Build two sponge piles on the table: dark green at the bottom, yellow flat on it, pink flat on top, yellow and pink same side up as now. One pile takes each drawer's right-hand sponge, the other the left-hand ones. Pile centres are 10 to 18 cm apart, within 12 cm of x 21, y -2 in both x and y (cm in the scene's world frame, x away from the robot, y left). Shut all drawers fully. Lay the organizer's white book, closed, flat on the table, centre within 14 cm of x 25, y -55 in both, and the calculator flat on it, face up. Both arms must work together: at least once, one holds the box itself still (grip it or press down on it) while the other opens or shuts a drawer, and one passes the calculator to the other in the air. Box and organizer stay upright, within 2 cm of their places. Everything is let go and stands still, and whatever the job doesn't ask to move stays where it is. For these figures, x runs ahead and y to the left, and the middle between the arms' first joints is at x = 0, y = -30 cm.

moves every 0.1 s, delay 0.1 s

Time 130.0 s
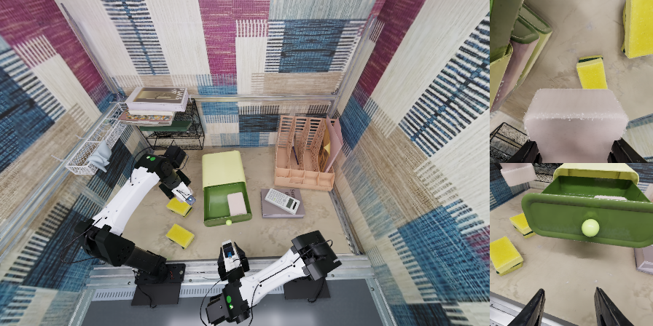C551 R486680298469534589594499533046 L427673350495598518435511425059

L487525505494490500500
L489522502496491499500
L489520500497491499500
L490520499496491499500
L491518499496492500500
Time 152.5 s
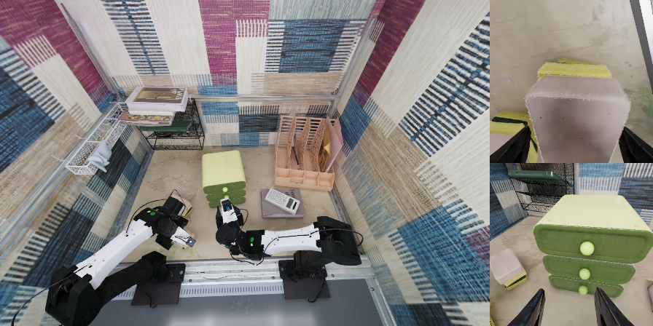C551 R479672335465521591593503536046 L423710314499599511455510411088

R513514496500502493500 L497489494497501501500
R512513496500502493500 L495477488494500502500
R512513496500502493500 L495464487494500502500
R512513496500502493500 L495457488494500502500
R510511497500501494500 L495457489495500502500
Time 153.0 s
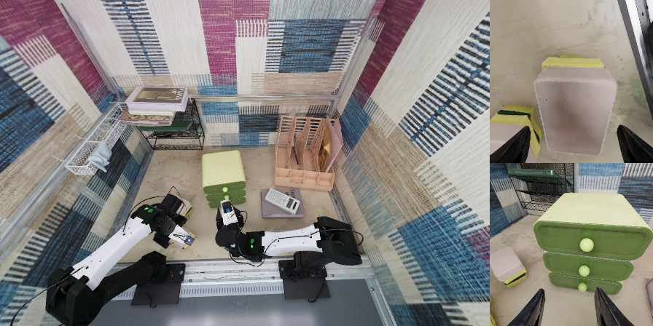C551 R480673334466521591594502535046 L422703314499600509455508411088

R507507498500501496500 L496462489496500502500
R503503499 L497468490496500501500
L497474491496500501500
L497480492496500501500
L499484495499500500500
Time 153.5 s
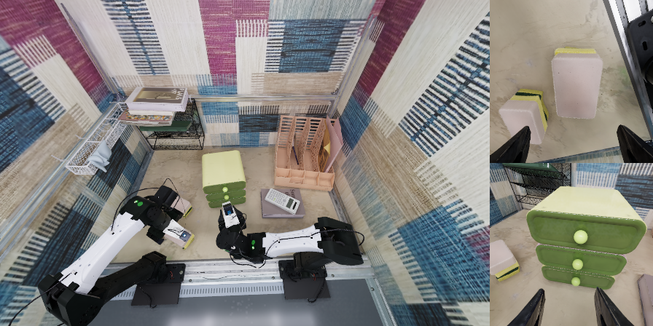C551 R483675334468523592594497534046 L422690314499600509454507411088

L500486497501500499500
L501487499503500499500
L502486501504500498500
L501486501505500498500
L501486502505499498500
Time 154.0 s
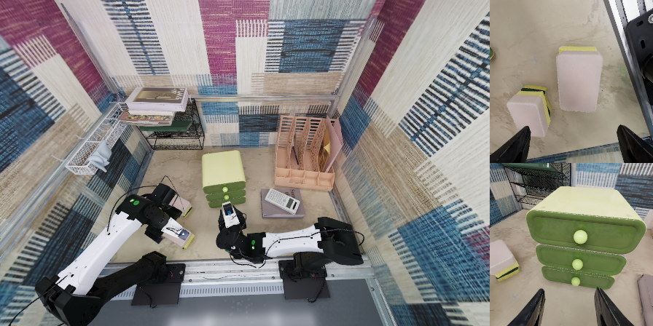C551 R483675334468523592594497534046 L422686314499599511455510411088

L502487502505500498500
L501489501504500498500
L500492500503499499500
L500493500
L501494500
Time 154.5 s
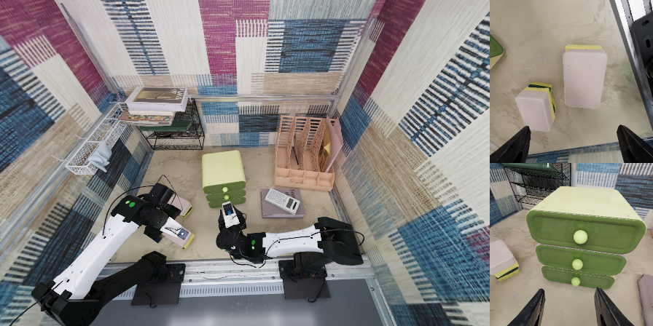C551 R483675334468523592594497534046 L422684315501599515455514412088

L501494500
L501494500
L500495500
L500497499
L500499498
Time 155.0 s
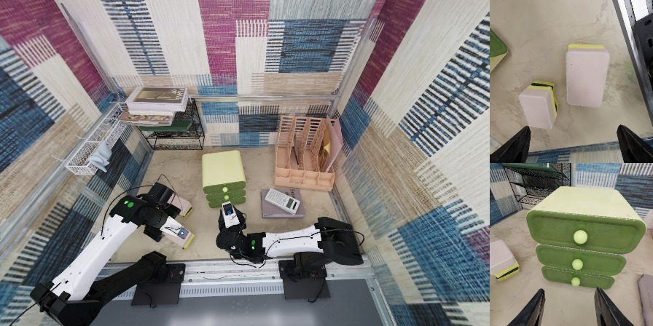C551 R483675334468523592594497534046 L423682316501599517455516412088

hold
hold
hold
hold
hold
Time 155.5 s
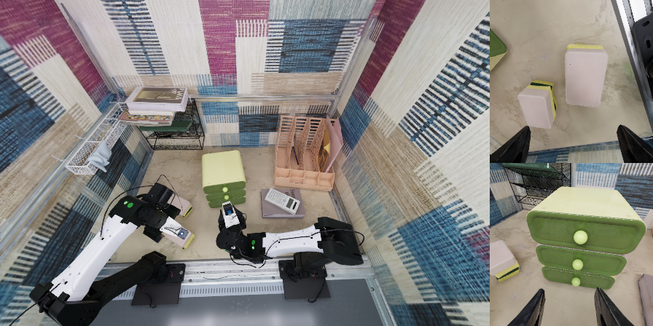C551 R483675334468523592594498534046 L423682315501599517456516412088

hold
hold
hold
hold
hold
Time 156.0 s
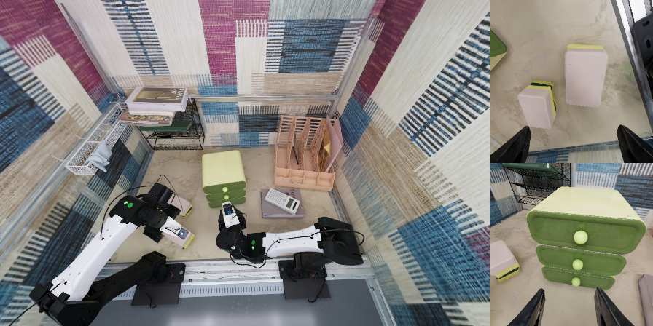C551 R483675334468523592594498534046 L423682315501599517456516412088

hold
hold
hold
hold
hold
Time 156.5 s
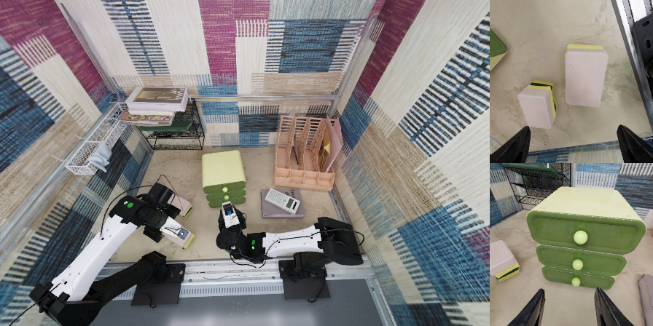C551 R483675334468523592594498534046 L423682315501599517456516412088

done
